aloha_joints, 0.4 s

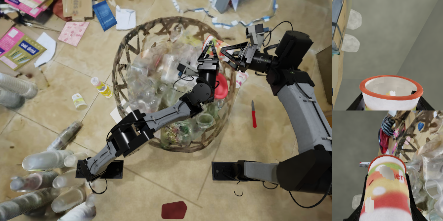R joints -5 92 73 -11 -67 43, 413 -190 486, 41 89 -19, 22 -30 -93, 50. L joints -58 140 106 60 -50 -88, 440 -148 480, 95 -9 29, -24 34 91, 59. Camera 82 2 964, 25 1 -97, 1 -100 -1
[-1.009, 2.435, 1.851, 1.045, -0.868, -1.530, 0.63, -0.081, 1.602, 1.278, -0.198, -1.175, 0.750, 0.55]

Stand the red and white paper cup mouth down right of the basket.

[-1.010, 2.440, 1.853, 1.040, -0.874, -1.528, 1.00, -0.086, 1.597, 1.271, -0.190, -1.183, 0.749, 0.53]
